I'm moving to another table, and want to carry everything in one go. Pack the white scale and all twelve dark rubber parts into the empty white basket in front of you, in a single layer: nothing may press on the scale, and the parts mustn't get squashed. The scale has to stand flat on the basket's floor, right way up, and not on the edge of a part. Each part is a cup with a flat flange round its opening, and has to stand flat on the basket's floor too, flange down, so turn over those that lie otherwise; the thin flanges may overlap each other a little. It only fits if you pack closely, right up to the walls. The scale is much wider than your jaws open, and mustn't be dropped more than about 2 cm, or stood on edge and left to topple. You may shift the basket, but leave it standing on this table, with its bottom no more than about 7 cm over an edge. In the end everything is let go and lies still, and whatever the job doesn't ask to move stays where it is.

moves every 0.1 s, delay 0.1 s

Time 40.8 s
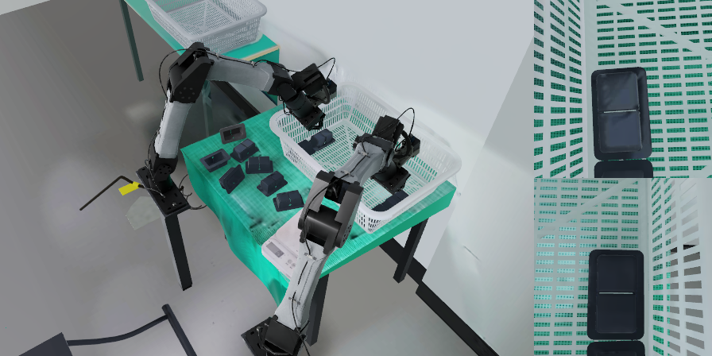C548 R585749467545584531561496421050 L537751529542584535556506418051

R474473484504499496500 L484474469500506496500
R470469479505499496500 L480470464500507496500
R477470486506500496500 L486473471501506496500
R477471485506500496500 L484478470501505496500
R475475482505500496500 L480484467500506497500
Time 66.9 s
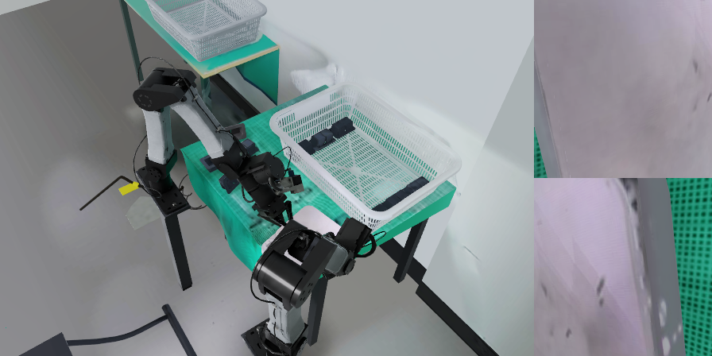C548 R536774430487574566544564437046 L515773448557575467548436440047

R465494494503496505500 L476496484498502499500
R460494493503495506500 L470496482497503500500
R460494493503496507500 L470495482496502500500
R463494494503496508500 L474495484496502499500
R467493496503496508500 L477495486495502499500
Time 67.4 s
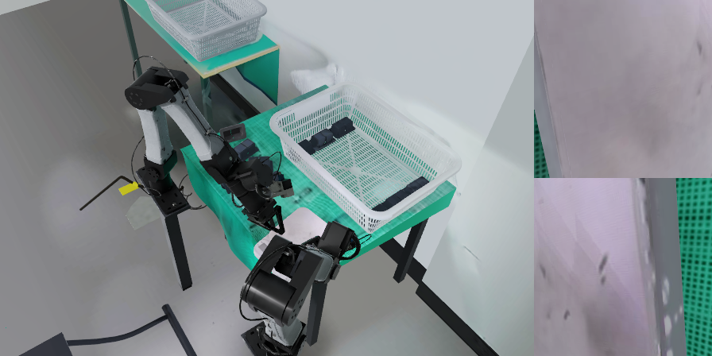C548 R528774426489575565546562436047 L508774444557576469548438438047

R473493498503496508500 L484494489495502499500
R474493499503495508500 L485495490496502499500
R475493499504495507500 L486495490496502499500
R474493499504495507500 L485495490496502499500
R474493499503495508500 L485495490496502499500
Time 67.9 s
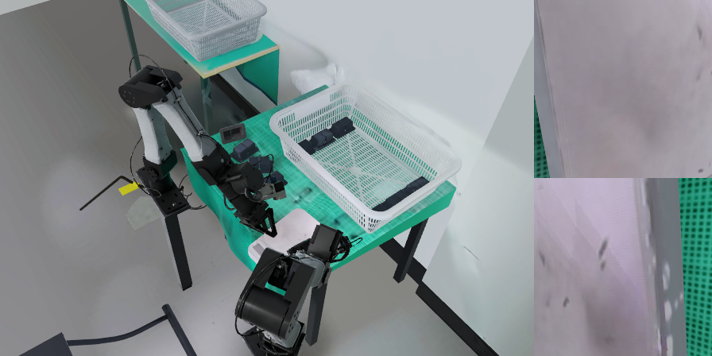C548 R524774425490575565545562436047 L503773442557576469548438438047

R475493499503495508500 L486495490496502499500
R474493499504494508500 L486495490496502499500
R476493500504494507500 L488495491496502499500
R479493501503494507500 L490495492496502499500
R481493502503494507500 L492495493496502499500
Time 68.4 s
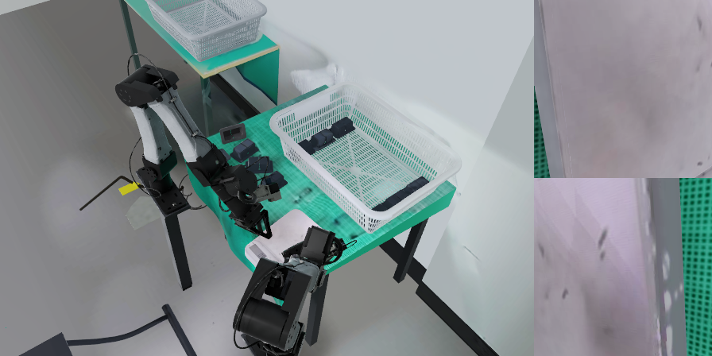C548 R521774423490575566545562436047 L500773441558576469548438438048

R482493502504494508500 L493495494496503499500
R482493502504494508500 L494495494496503499500
R481493502503493508500 L494495494496503499500
R484493503503494507500 L496495494496502499500
R487493503503495505500 L498496495497502499500
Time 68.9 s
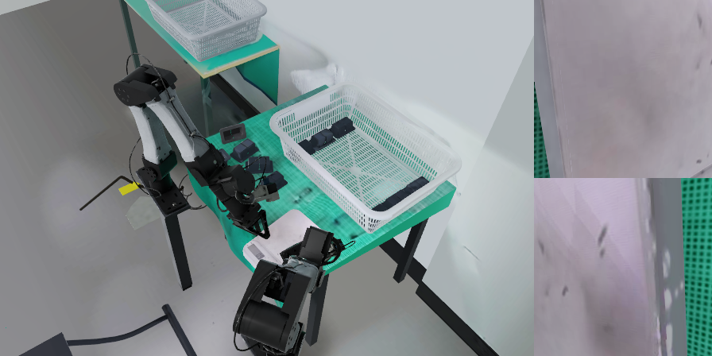C548 R520774423488575566544563436047 L498773441557575468548437439048

R489493504503495505500 L499496495497502500500
R490494504503496504500 L501496495
R491493504504496504500 L501496495
R492494504503496504500 L501496495
R492494504503496504500 L501496495
R492494504503496504500 L501496495
R492494504503496504500 L501496495
R492494504503496504500 L501496495
R492494504503496504500 L502496495
R492494504503496504500 L502496495
R492494504503496504500 L501496495
R489494503503496504500 L499496494
R487494501503496504500 L497496492
R485494500503496504500 L495496491
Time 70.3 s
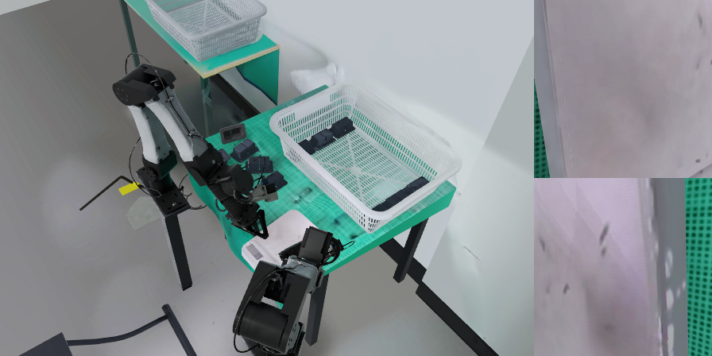C548 R518774423487575565544563436047 L497773440557575467548437439048

R485494500503496503500 L495496491
R488494501503497503500 L497496493
R491494503503497503500 L500496494
R498496496503497503500 L496500502
R503498490503497503500 L491503509
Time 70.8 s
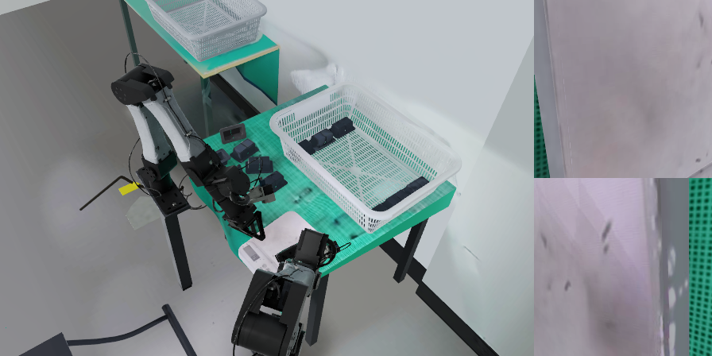C548 R516774421486574565544564437047 L495773439557575466547437439048

R510490483503497502500 L486500513498499498540
R520485478 L483498517500497498540
R528475480502500493500 L483504513501494498524
R534465486504500489500 L484512506501492497506
R535462492505499487500 L487518505501490498500
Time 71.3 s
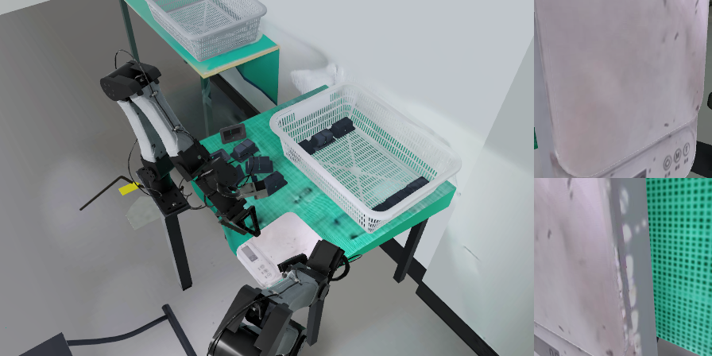C548 R515770412474572564535569437047 L490768437561566456540427445091

R539464491501500484500 L493522510503487499500
R541467488496501481500 L498525512505487500500
R546467485493502479500 L499528512506487500500
R541476488494502480500 L499527516507488501500
R543480485491503479500 L502529517508489502500
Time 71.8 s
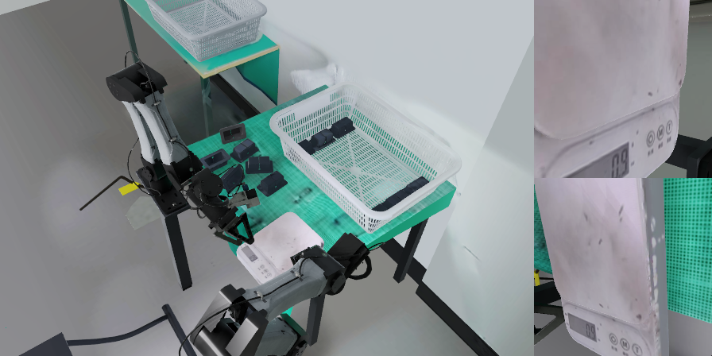C548 R523754408478572565539568438047 L487769432566559454538421452092

R544481480487505481500 L507530516509491502500
R549476477485506480500 L509533513509492503500
R544482480487505481500 L507528514509493503500
R541485479487504482500 L511520510508494502500
R538488478486504484500 L516512507507494500500
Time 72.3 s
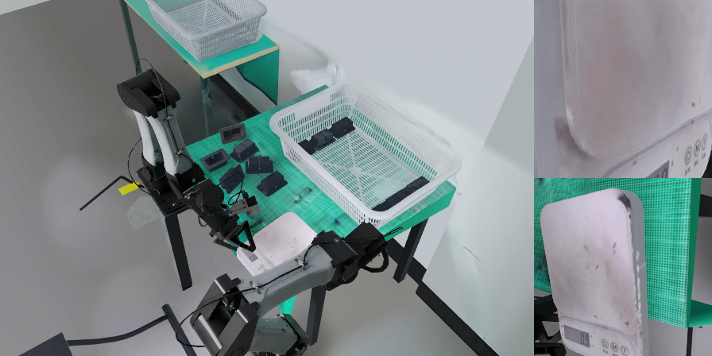C548 R532744404488578561544560433047 L488776431566561457541422452092

R538487478486504484500 L519509505507494500500
R533491480488504485500 L515509506507494500500
R527497482489504488500 L516510507507494500500
R522502484490503490500 L515513508507494501500
R520503485490503491500 L516512508507494501500
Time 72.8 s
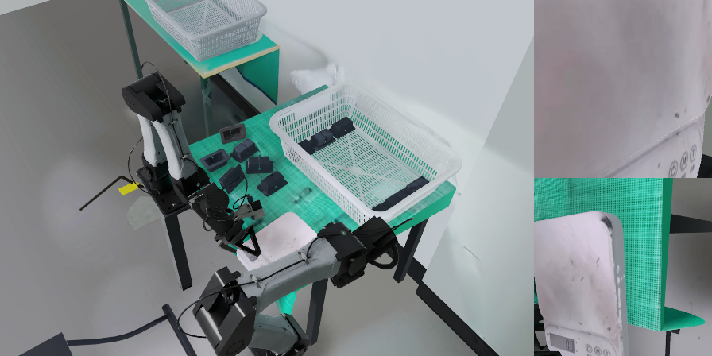C548 R538739402495581558548553430047 L492776427567561457540422453092

R519503486491504492500 L516510509507494500500
R519502486491504492500 L515509510507494500500
R519502486491504492500 L516506509507494500500
R516503488492503493500 L516503509506494499500
R512503490493502495500 L517500508506495499500
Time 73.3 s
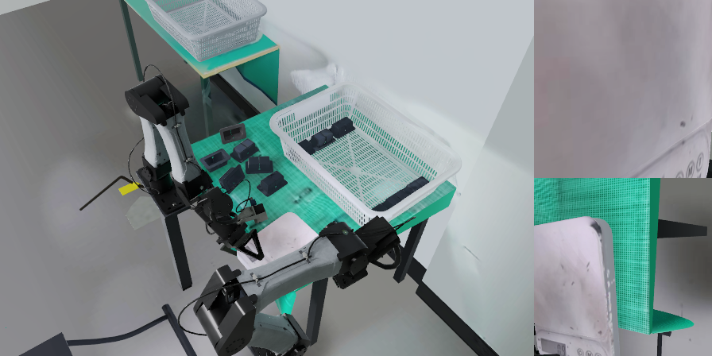C548 R540739401498583556549549428047 L493777426566562458542423451092

R508503492494502496500 L516501509506494499500
R505502495496502497500 L515501510505494498500
R502501497 L515501511505494498500
L514502512505494498500
L514501512505494498500
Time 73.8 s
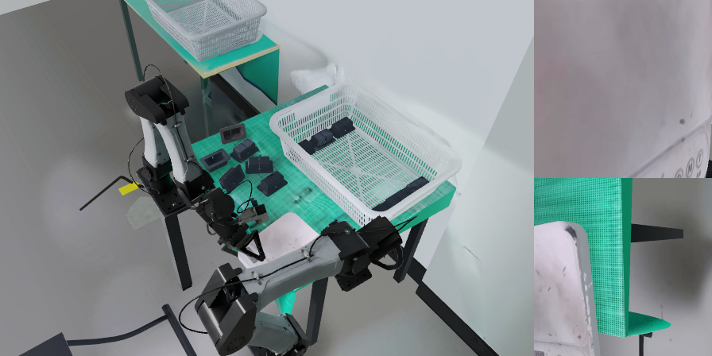C548 R543740398503586550549543424047 L494777425565563458542424451092

L514502512505494498500
L512502511505495498500
L508502509505496498500
L504502506504498498500
L502501504
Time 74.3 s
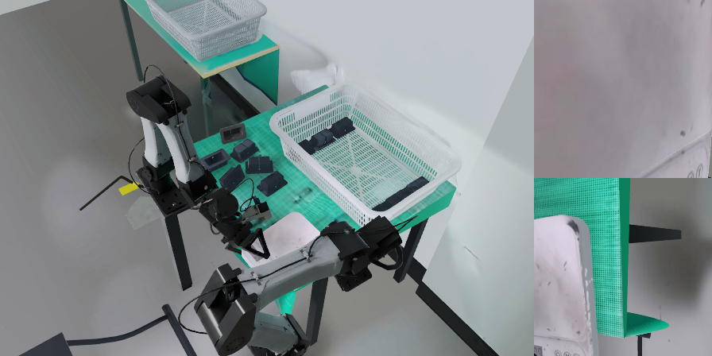C548 R543740398503586550549542424047 L497777427568563462543424451092

L501501502
hold
hold
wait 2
L498497501499504501492
L497493502499508501492
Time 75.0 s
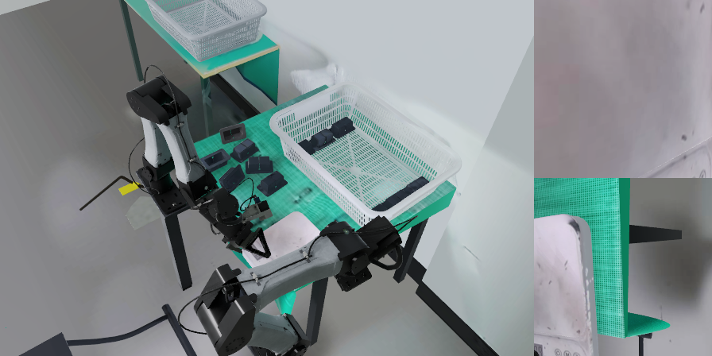C548 R543740398503586550549542424047 L498777428569563464543425449091

L496487501499508501488
L494480497498507500491
L495475494497505499485
L496473492496504499489
L499471489496504499485
